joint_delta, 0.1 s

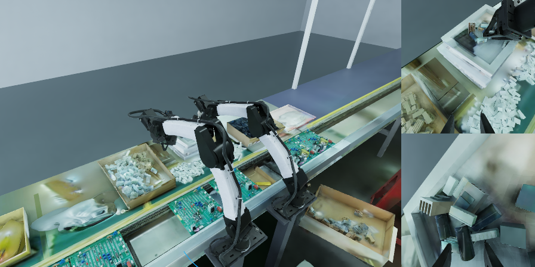R joints 9 138 121 -36 -3 47, 606 -53 98, 59 15 -79, -45 -75 -48, 34. L joints 12 113 98 -43 39 44, 498 154 188, 54 -52 -66, -70 -72 0, 27. Camera -310 550 824, 67 -48 -56, -58 -82 0

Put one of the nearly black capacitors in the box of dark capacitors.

R494500511489490490499 L500500500500500500499
